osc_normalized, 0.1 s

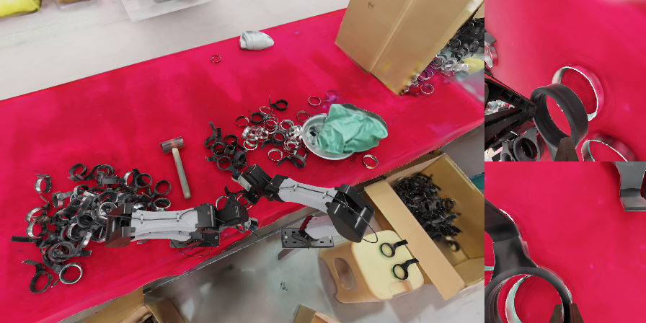R 181 17 62, 27 40 -88, 83 -56 0, 7. L 115 51 74, 57 -36 -74, -62 40 -67, 0. Camera -173 36 978, 48 0 -88, -1 -100 0

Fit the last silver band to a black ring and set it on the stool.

[0.002, 0.001, -0.022, 0.001, -0.004, 0.000, 1.00, 0.009, -0.009, -0.023, 0.000, 0.000, 0.000, 1.00]
